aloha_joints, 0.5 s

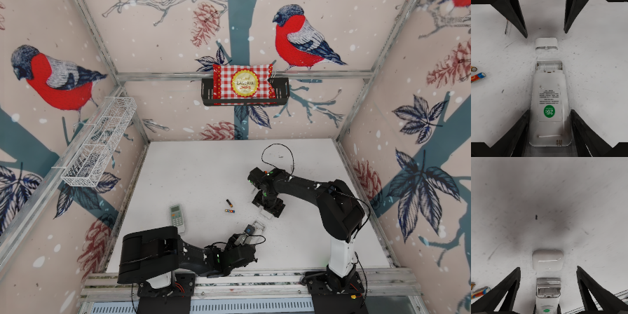R joints 40 112 79 -58 3 74, 275 -90 36, 0 -5 -100, -57 -82 4, 80. L joints -78 91 24 19 -29 -28, 145 5 16, 59 -48 -65, -63 -78 -1, 58. Camera -117 55 875, 64 -1 -77, -1 -100 0
[-1.369, 1.592, 0.418, 0.339, -0.498, -0.489, 0.62, 0.690, 1.962, 1.373, -1.016, 0.049, 1.299, 0.85]

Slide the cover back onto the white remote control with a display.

[-1.366, 1.592, 0.418, 0.339, -0.498, -0.489, 0.61, 0.676, 1.939, 1.349, -0.996, 0.008, 1.316, 0.86]
